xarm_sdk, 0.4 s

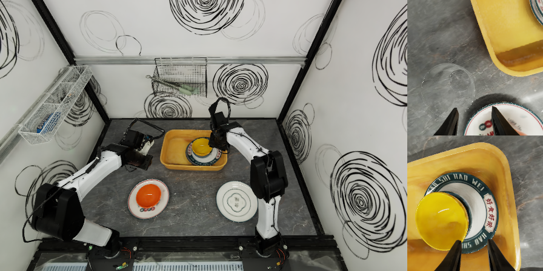R 441 -131 124, 39 12 -91, -19 -96 -21, 35. L 341 213 125, 41 -9 -91, -35 -94 -6, 39. Camera -133 -57 883, 65 -1 -76, -1 -100 1
right.set_servo_cartesian([440.9, -130.5, 123.5, -167.1, -20.5, -15.9])
right.set_gripper_position(320)
left.set_servo_cartesian([341.0, 213.0, 124.9, -176.1, -24.3, -21.9])
left.set_gripper_position(357)

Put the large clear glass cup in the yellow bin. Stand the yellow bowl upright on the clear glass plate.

right.set_servo_cartesian([451.5, -118.6, 127.1, -166.9, -20.9, -16.0])
right.set_gripper_position(317)
left.set_servo_cartesian([340.9, 213.0, 124.8, -176.1, -24.2, -21.9])
left.set_gripper_position(366)
